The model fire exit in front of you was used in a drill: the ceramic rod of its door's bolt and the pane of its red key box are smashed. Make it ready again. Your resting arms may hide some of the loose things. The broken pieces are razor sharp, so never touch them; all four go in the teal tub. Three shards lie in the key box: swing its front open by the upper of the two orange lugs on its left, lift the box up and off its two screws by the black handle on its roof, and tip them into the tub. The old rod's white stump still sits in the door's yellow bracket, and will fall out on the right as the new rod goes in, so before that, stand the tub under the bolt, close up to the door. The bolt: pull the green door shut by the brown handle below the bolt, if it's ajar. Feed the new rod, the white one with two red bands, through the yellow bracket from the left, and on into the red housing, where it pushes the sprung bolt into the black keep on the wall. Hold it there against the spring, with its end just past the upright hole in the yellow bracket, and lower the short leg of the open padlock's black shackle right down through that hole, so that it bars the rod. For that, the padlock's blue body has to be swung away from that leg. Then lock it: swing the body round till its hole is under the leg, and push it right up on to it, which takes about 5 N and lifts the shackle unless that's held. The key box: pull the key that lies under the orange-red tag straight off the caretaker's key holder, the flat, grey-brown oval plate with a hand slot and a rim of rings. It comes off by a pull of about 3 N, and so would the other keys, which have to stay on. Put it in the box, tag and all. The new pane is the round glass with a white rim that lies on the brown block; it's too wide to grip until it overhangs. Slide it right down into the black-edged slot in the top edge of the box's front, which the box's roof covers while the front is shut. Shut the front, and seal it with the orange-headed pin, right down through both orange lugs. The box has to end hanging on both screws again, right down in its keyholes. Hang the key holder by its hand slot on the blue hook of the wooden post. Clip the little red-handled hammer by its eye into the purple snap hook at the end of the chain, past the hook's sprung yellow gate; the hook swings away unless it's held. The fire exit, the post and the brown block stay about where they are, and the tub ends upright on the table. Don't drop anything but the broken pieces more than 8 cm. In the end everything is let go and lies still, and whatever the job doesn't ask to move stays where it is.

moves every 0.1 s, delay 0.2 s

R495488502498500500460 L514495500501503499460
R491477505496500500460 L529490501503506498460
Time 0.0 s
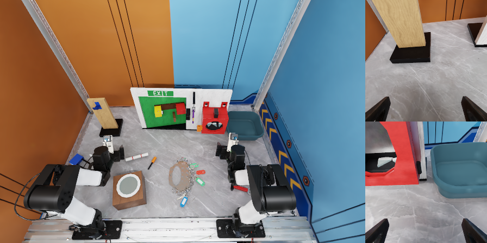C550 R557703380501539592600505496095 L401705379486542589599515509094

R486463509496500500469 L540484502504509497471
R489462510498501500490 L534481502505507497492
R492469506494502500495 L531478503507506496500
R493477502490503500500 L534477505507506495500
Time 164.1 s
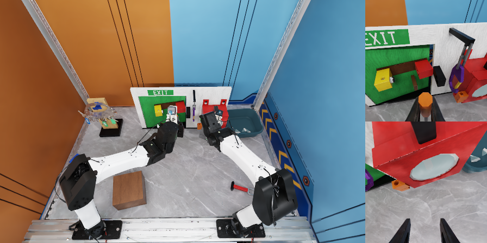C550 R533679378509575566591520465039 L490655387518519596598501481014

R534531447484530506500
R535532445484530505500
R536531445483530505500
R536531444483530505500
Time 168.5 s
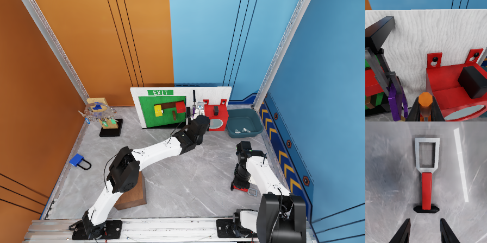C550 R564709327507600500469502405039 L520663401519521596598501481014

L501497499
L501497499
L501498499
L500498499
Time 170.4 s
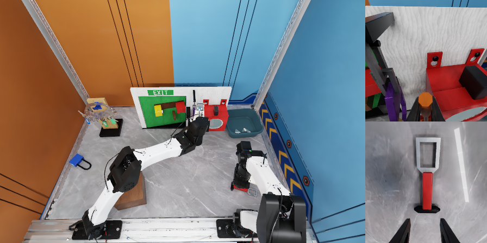C550 R564709327507600500469502405039 L521664401520518596598499480014

L499512501
L499509501
L499504501
hold
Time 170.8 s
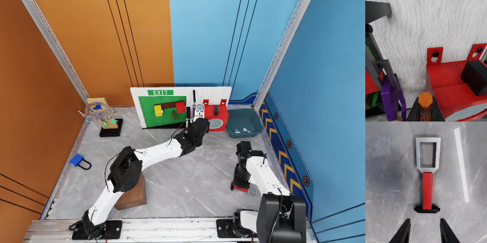C550 R564709327507600500469502405039 L521668401520520596598501480014

L499498501
L499498501
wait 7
L501501499
L502503498
L502506498
L502508498
L502514498
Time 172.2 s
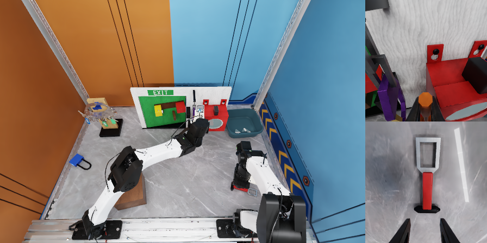C550 R564709327507600500469502405039 L521668402520520596598501480014

L502518498
L502521498
L502522498
L502520498
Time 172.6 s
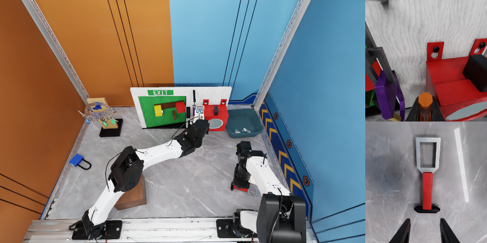C550 R564709327507600500469502405039 L520671402520520596598501480014

L503519497
L503515497
L502513497
L502512497
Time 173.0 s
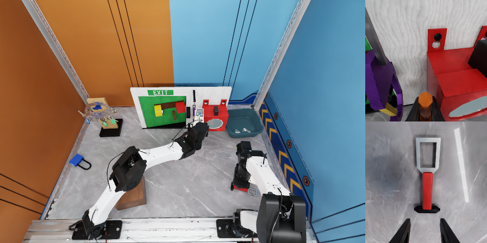C550 R564709327507600500469502405039 L520676402519520596598501480014

L503514497
L503513498
L502511498
L502508497
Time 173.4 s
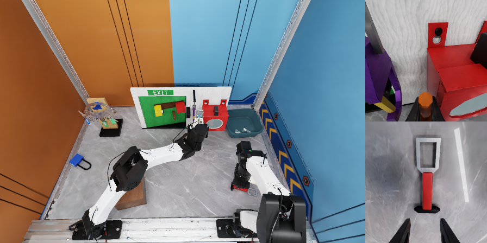C550 R564709327507600500469502405039 L520678402519520596598501480014

L502506497
L502505497
L502505497
L502505497
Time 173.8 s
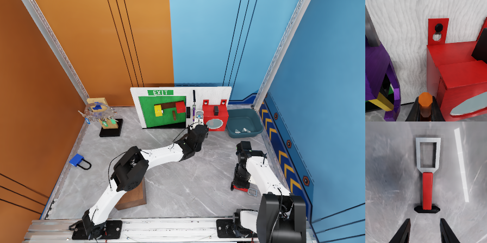C550 R564709327507600500469502405039 L520678402519519596598501480014

L502504498
L501503499
L501502499
hold
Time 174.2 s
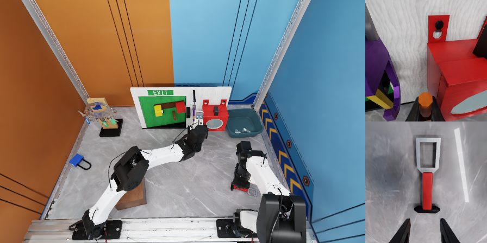C550 R564709327507600500469502405039 L520680402519520596598501480014

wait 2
L500500499500499499514
L500500499500499499507
L500500499500500500506
hold
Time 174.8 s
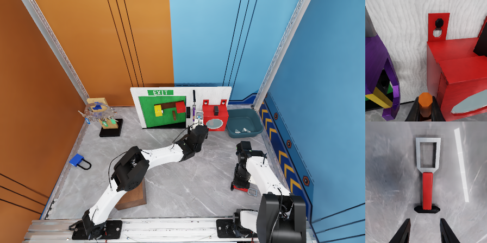C550 R564709327507600500469502405039 L520680402519520596598501481023

hold
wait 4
L498496493
L496493485
L494486472
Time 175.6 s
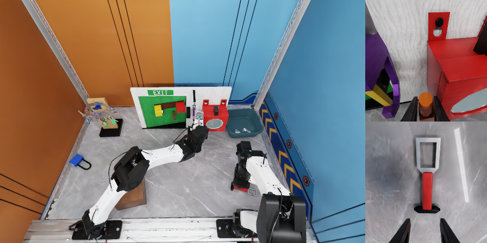C550 R564709327507600500469502405039 L520681401519520596598502480022

L492473462
L492472468
L487462479502505496500
L479457489503511495500
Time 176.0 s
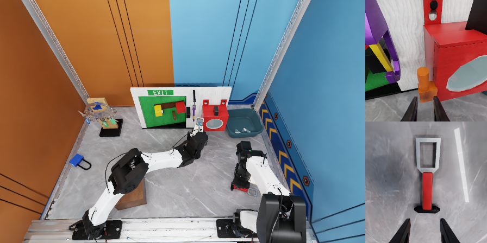C550 R564709327507600500469502405039 L520684391521523595597505477022

L475458499503517496500
L480455508504522496500
L486456513505526496500
L490462511504528497500
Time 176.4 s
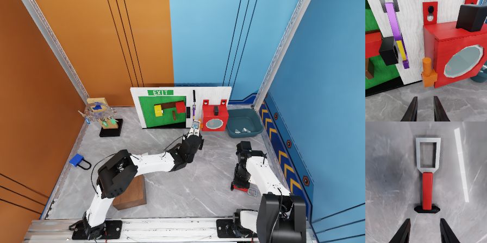C550 R564709327507600500469502405039 L513679388532525591594503466022

L492465507504530498500
L494465504505532498500
L494463502505532498500
L493462500506533498500
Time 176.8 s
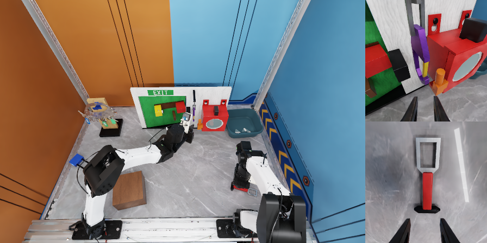C550 R564709327507600500469502405039 L508676394553526581584502445022

L493463499506533499500
L492464497505533499500
L493461497505533499500
L493459498506533499500
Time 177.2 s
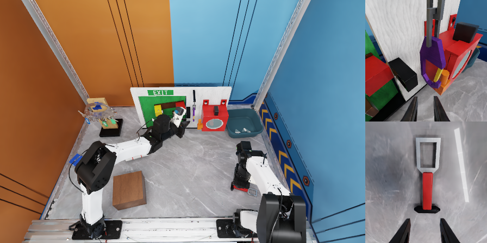C550 R564709327507600500469502405039 L502673398574527561564500423022

L497466495505526499500
L497478494504524500500
L498491493501523502500
L496494496500522502500
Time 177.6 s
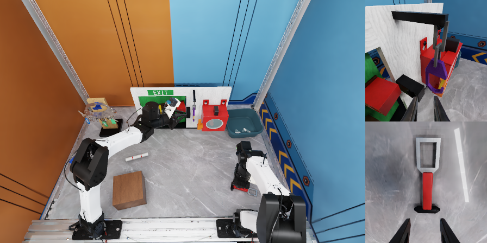C550 R564709327507600500469502405039 L500663400586522546547502412022

L494493498501516502500
L493492498501514501500
L495491497501514501500
L494490499501515501500
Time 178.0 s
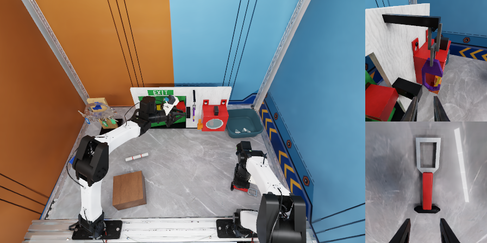C550 R564709327507600500469502405039 L499663400592524532533502406022

L491490500501515501500
L491492499501513501500
L493494497500510500500
L496496495500507500500
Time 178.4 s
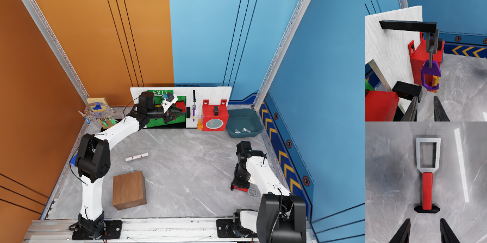C550 R564709327507600500469502405039 L497661401595524521521503402022

L498496495500505500500
L498494497500504500500
L497493498501503500500
L497493499501503499500
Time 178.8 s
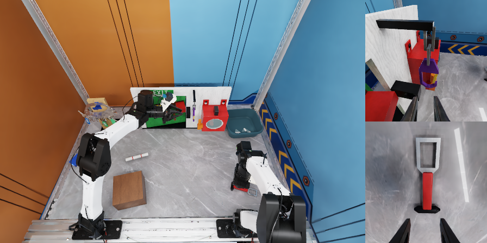C550 R564709327507600500469502405039 L497661400595524518518502402022

L497494500
L497496500
L499498500
hold
